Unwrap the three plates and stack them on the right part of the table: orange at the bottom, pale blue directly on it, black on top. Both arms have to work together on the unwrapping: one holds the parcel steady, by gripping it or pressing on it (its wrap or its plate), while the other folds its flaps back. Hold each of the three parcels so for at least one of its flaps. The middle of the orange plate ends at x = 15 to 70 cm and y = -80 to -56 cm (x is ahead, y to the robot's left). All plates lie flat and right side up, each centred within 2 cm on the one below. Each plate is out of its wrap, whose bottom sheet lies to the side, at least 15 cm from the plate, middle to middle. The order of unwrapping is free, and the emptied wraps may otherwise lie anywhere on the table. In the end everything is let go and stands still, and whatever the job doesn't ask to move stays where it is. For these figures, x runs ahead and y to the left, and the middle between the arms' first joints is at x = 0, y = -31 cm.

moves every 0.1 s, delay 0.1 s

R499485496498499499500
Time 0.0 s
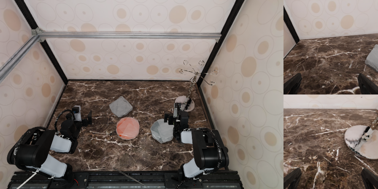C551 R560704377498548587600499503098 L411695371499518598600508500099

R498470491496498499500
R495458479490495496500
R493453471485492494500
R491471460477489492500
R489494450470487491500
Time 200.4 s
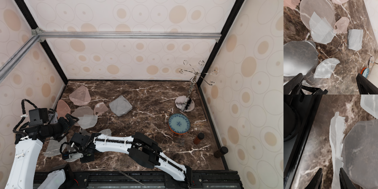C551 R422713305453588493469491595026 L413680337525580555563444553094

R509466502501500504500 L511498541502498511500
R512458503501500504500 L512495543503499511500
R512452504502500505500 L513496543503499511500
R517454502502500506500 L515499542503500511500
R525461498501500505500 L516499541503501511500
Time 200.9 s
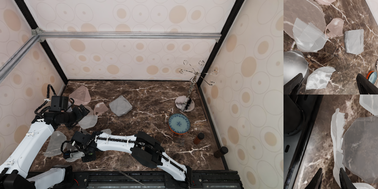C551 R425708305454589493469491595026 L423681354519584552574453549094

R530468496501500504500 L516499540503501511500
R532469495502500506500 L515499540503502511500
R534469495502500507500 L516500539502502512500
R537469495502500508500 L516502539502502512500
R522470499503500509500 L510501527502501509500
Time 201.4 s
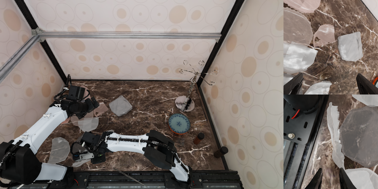C551 R442705301458590492469493595026 L432682369513585551582462543094

R522472499503500509500 L509503526501501509500
R525476497502499508500 L511503528501502510500
R537479494502499507500 L517505534500504512500
R525477497502499507500 L512507523499504510500
R524475496502499508500 L509509521498504511500
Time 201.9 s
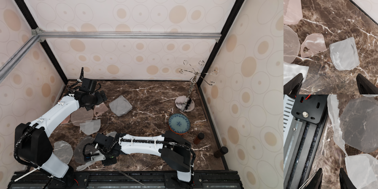C551 R455703299457590493469493595026 L439682380509585552586467540094

R526478495502499508500 L509509522498504512500
R539483492501500506500 L515510529498505513500
R527482495501500506500 L511512519498504511500
R525481496502499507500 L509514517497504512500
R529484494501499506500 L509514519497504513500
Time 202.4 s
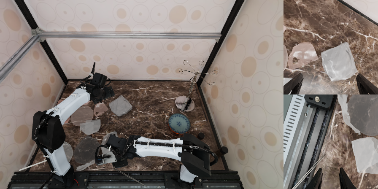C551 R467700297455589494470491595026 L447684391505585552590473535094

R541487491501499505500 L515514528497506514500
R530485493501499505500 L510515519497505512500
R529486493501499505500 L508519516496505512500
R533490493500499504500 L507520516495504513500
R544493490 L513521525496505514500
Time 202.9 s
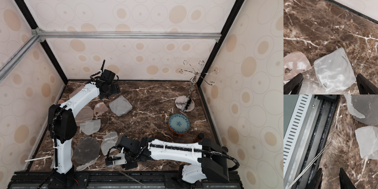C551 R479698295453588495470489595026 L453687402501585552594481530094

R533491492500499503500 L509520516496505512500
R531491491500498503500 L506526510495504512500
R531494491 L502526508495504512500
R535497491 L504525513497503511500
R532495491 L504526510496503511500
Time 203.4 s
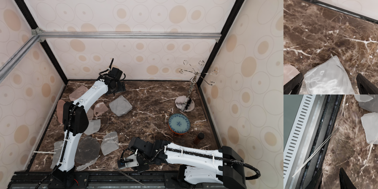C551 R493697292452588495470489595026 L460692412497585552596488525094

R522496493 L501523504495503510500
R519498493 L499521500496502509500
R517499494 L496520497496502508500
R517499494 L495520497497501508500
R515497495 L496522498497501507500
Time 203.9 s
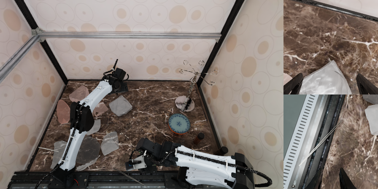C551 R500696291452588495470489595026 L462697415495586552597492523094

R513497494 L496524498497501507500
R512498495 L497525499497501507500
R512499495 L497525499497501507500
R511499495 L498524499497501506500
R508498496 L498521499497501506500
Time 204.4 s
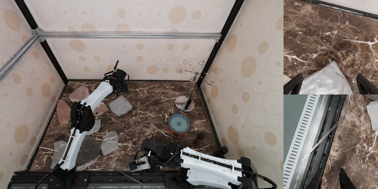C551 R505696290452588495470489595026 L462700415493586551597494522094

R505498496 L497517499498501506500
R503498497 L497514499498501505500
R503498497 L497512499498501505500
R502498497500499503500 L497512499498501505500
R502498497500499503500 L497511499498501505500
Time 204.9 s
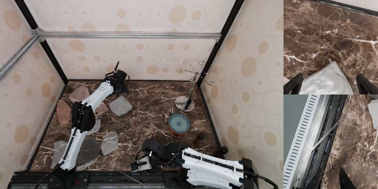C551 R506696290452588494470489595026 L462702416493586550597495522094

R501498498 L497510498499501504500
R500498499 L498505498499500503500
L498502498
L498501499
L498501499
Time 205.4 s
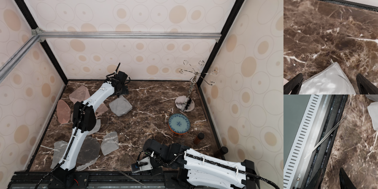C551 R506695289450587494469489594026 L462704415490586549598499521094

hold
hold
hold
hold
hold
hold
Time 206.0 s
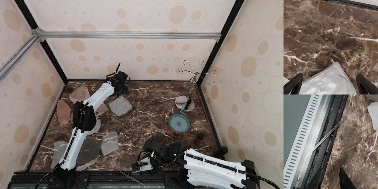C551 R506695289450587494469489594027 L462704415490587549598500521094

hold
L501513499
L501525497
L501534497
L503527501
L507510508506500497500
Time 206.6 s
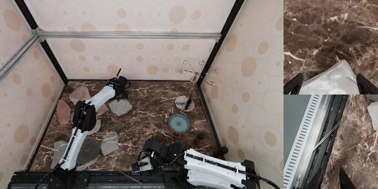C551 R506695289450587494469489594027 L460715412487589544598503522094

L507505506506501497500
L506502500504501498500
L506500495503501498500
L507494490
L508489488
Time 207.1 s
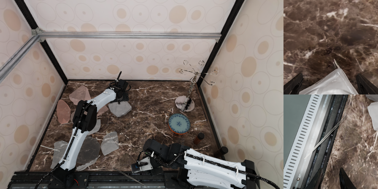C551 R506695289450587494469489594027 L461721413489587547598501521094

L510489485
L512489484
L513489481
L514489480502499498500
L515489478502499497500
